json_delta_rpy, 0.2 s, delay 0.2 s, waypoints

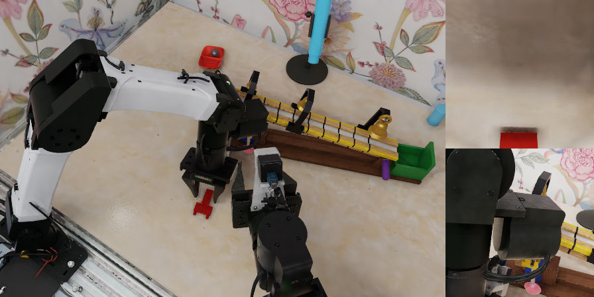R 277 -20 192, 77 62 -13, 63 -78 1, 52. L 258 79 23, -34 -8 -94, 25 -97 -1, 42. Camera -7 -140 714, 46 30 -83, 54 -84 -1

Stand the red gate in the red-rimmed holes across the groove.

{"right": {"position": {"x": -0.3, "y": 0.6, "z": 0.1}, "rotation": {"roll": -0.2, "pitch": 0.0, "yaw": -0.2}, "grip": 0.57}, "left": {"position": {"x": 3.0, "y": -0.7, "z": -6.5}, "rotation": {"roll": 0.0, "pitch": -1.0, "yaw": -0.4}}}
